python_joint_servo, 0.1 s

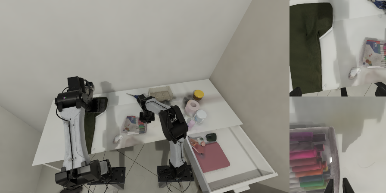R joints 26 113 79 -57 0 29, 321 -43 48, -1 0 -100, -6 -100 0, 13. L joints 14 75 97 -83 6 11, 272 248 321, 48 2 -88, 2 -100 -2, 95. Camera -122 0 883, 64 -3 -77, -3 -100 2
right.servo_j([0.461, 1.969, 1.382, -0.995, 0.002, 0.512])
right.gripper.move(0.013)
left.servo_j([0.237, 1.316, 1.695, -1.453, 0.097, 0.196])
left.gripper.move(0.095)

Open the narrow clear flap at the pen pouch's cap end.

right.servo_j([0.460, 1.971, 1.360, -0.970, 0.002, 0.511])
